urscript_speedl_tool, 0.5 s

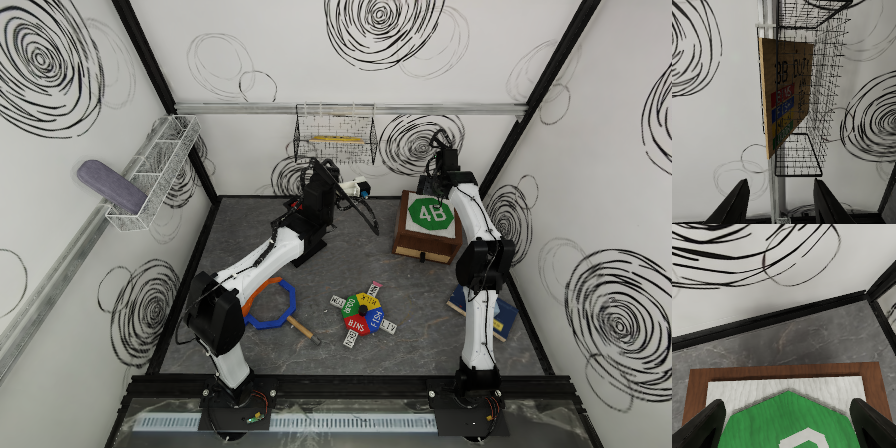R 363 698 743, 17 74 65, 97 0 -26, 90. L -17 511 622, 7 4 100, -1 100 -4, 49. Camera 894, 1 77 64, 100 -1 0

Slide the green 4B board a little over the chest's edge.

speedl(in_tool([-0.021, 0.000, 0.028, 0.00, 0.01, 0.00]), a=5) # right
rq_move(10) # right
speedl(in_tool([-0.001, 0.000, 0.001, 0.00, 0.00, 0.00]), a=5) # left
rq_move(118) # left
